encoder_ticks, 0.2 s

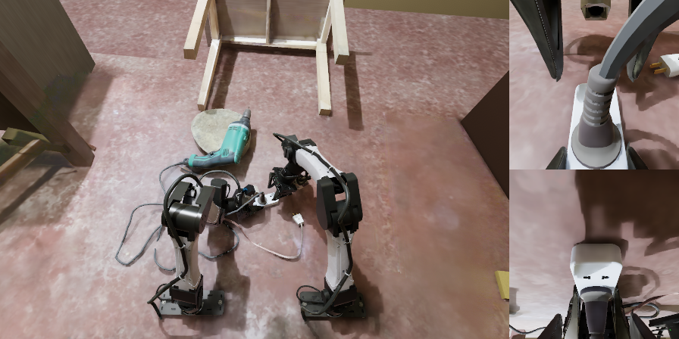R joints 15 124 98 -67 -27 86, 370 -40 66, -17 44 -88, -95 -32 2, 50. L joints -11 119 38 42 55 32, 350 14 19, 29 -89 -36, -95 -32 1, 44. Camera -103 28 943, 55 0 -84, 1 -100 1
2217,3464,3164,1282,1737,3022,50,1923,3397,2480,2525,2673,2415,44

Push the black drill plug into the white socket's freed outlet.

2239,3464,3139,1318,1738,3044,50,1923,3397,2480,2525,2673,2415,0
